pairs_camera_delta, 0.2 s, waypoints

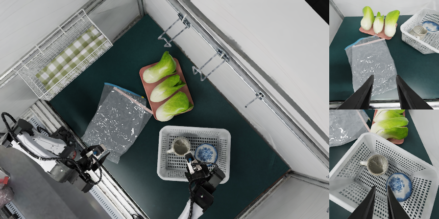R 128 241 1204, -20 -48 85, 90 -44 -4, 25. L -278 186 1189, 59 -43 69, 64 77 -7, 48. Camera 1398, -1 -9 -100

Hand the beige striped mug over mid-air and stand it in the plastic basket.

R: position x=-15 y=+12 z=-20 rotation rx=+2.2 ry=-1.6 rz=-1.5 grip=-1 | L: position x=+0 y=+0 z=+0 rotation rx=+0.1 ry=+0.0 rz=+0.0 grip=+1
